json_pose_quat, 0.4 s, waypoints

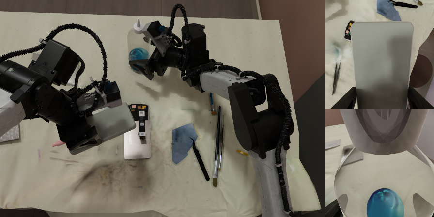R 538 13 76, 39 87 -31, 91 -42 -5, 93. L 255 115 180, 2 -42 -91, -92 -36 14, 74. Camera -19 -2 863, 43 -6 -90, -1 -100 6
{"right": {"position": [0.538, 0.013, 0.076], "rotation": [0.335, -0.690, -0.421, -0.485], "gripper": 0.093}, "left": {"position": [0.255, 0.115, 0.180], "rotation": [0.173, 0.816, -0.536, 0.129], "gripper": 0.074}}

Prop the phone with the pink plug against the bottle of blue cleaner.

{"right": {"position": [0.500, -0.048, 0.118], "rotation": [0.317, -0.661, -0.448, -0.511], "gripper": 0.070}, "left": {"gripper": 0.063}}
